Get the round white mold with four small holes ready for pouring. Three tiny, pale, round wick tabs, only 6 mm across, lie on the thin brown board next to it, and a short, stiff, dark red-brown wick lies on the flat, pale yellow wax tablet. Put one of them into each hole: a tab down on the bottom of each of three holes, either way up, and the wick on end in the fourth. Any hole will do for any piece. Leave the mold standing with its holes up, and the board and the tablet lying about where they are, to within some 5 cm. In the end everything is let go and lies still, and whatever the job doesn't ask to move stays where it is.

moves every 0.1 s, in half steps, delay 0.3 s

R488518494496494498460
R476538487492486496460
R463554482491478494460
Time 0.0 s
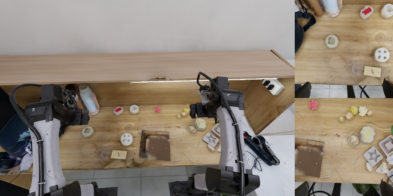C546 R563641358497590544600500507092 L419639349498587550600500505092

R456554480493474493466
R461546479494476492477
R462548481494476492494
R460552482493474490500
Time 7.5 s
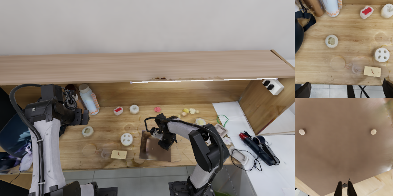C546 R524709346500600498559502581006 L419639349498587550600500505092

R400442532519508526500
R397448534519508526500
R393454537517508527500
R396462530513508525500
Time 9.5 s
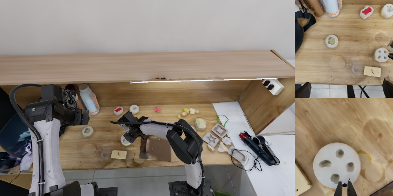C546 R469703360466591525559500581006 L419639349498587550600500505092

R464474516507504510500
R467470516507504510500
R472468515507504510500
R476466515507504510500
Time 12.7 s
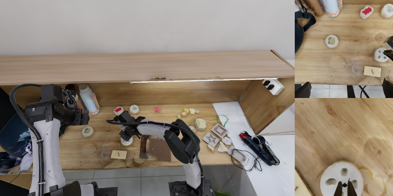C546 R462699363461586531561499579006 L419639349498587550600500505092

R503548498493500493500
R503554498493500493500
R505554497493500493500
R508558494491500491500
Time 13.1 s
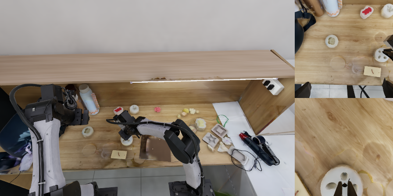C546 R461698364459585533561499579006 L419639349498587550600500505092

R510562493490500490500
R511562492490500490500
R513560491490500490500
R513556491490500490500
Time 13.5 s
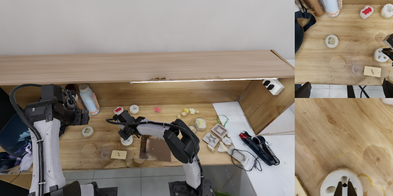C546 R460699365457584534561499579006 L419639349498587550600500505092

R515556490490500490500
R515556490490500490500
R515556490490500490500
R515550490490500490500
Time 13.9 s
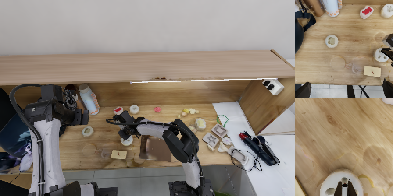C546 R459699365457584534561499579006 L419639349498587550600500505092

R511536492493500493500
R507516495
R505506497
R503502498
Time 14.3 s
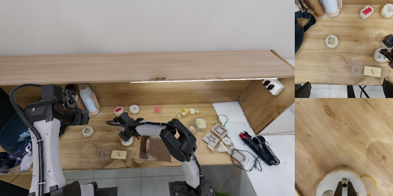C546 R460705364460586531561499579006 L419639349498587550600500505092

R503502498
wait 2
R502500499500500500514
R500500500500500500513
R500500500500500500507
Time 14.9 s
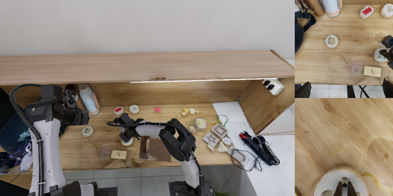C546 R461706364461587530561499579006 L419639349498587550600500505092

hold
hold
hold
hold
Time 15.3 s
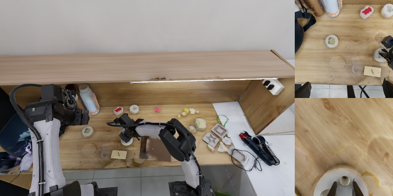C546 R461706364462587530561499579018 L419639349498587550600500505092

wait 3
R498488501502500503500
R498478501
R498458501507500507500
R498438501510500510500
R517430503503500505500
R535424504499500498500
R553434509494498492500
R557436518494498492500
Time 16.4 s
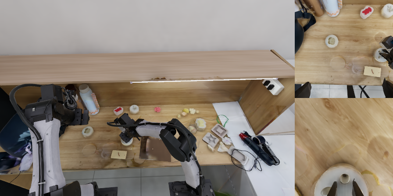C546 R462705363462588530561499579018 L419639349498587550600500505092

R544436520498496497500
R544442520498494497500
R552448517495494493500
R559454517494494492500
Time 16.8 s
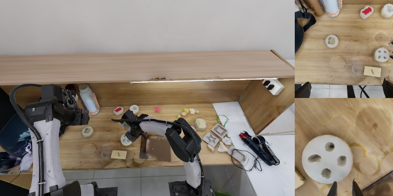C546 R475704361475595520563500578018 L419639349498587550600500505092

R561458520496494491500
R561464520495494489500
R561470520495494489500
R562482522495494489500
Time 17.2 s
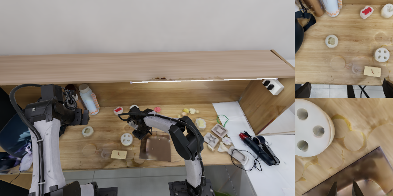C546 R488703360486599510563501578018 L419639349498587550600500505092

R567494521496494488500
R566502520496492488500
R548502515499492491500
R543512509500492493500
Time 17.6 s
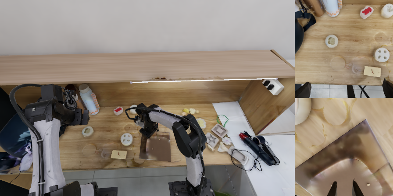C546 R500703360495600501563503577018 L419639349498587550600500505092

R538520502499494496500
R542524500499496496500
R533518506
R528512505504496499500
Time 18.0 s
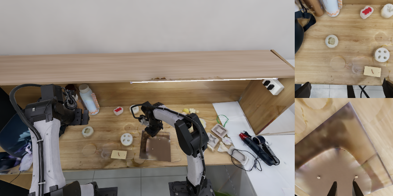C546 R507704362499600498562503578018 L419639349498587550600500505092

R523506505504494499500
R520500508506496501500
R519498509507496500500
R517498507507496500500
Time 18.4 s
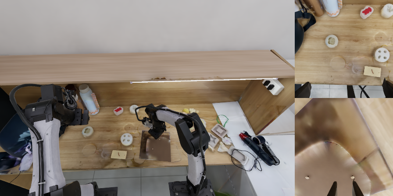C546 R513709361500600495562504578018 L419639349498587550600500505092

R517496507507496500500
R514492510508496501500
R510486510508498501500
R504482509508498501500
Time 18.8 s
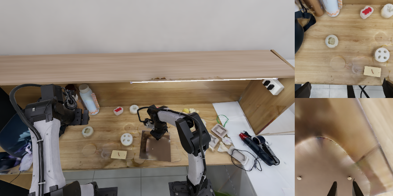C546 R515711361500600495562504578018 L419639349498587550600500505092

R503482510508498501500
R503482510508498501500
R503482510508498501500
R501484509508498501500
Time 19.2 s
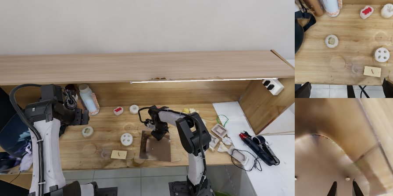C546 R516712361500600495562504579018 L419639349498587550600500505092

R502488506
R502496503
hold
hold
hold
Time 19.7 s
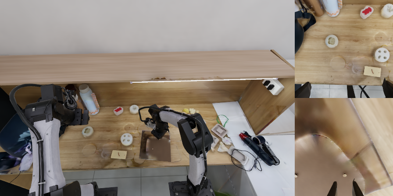C546 R516709362500600498561501579018 L419639349498587550600500505092

R502510499
R503516498
R505520494
R505520494
R504520495
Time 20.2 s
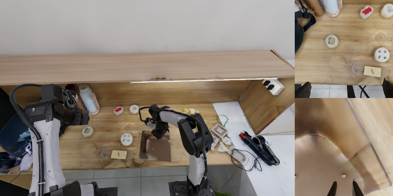C546 R517710362500600499561501579018 L419639349498587550600500505092

R503520498
R502516499
R502516496
R502518496
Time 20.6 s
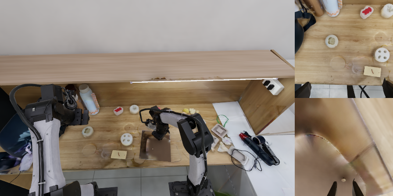C546 R517713362499600500561501579018 L419639349498587550600500505092

R501516494
R501514494
R502514496
R502514496
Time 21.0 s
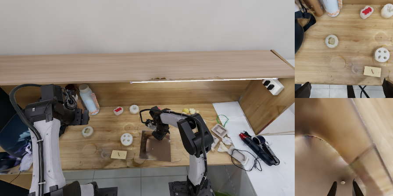C546 R517713362499600500561500579018 L419639349498587550600500505092

R502514496
R502512496
R502512496
R500510497
R499506498
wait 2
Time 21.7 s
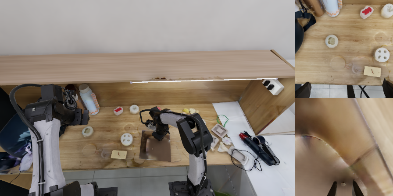C546 R517714361500600499561501579018 L419639349498587550600500505092

hold
R500500500500500500488
R500500500500500500488
hold
hold
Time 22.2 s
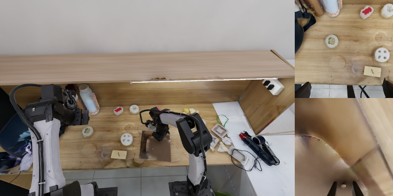C546 R518715361500600499561501579014 L419639349498587550600500505092

hold
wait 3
R500496500500500500496
R498490501
R498478504
